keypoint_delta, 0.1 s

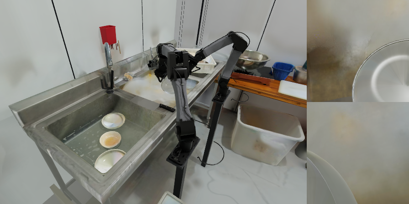R 197 552 1180, -44 82 36, 77 14 63, 13. L 59 495 1049, -2 95 31, 58 -24 78, 40. Camera 707, 0 55 84, 100 0 0

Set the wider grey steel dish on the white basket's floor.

R492480501488488503479490496 L491475472504503497499502488
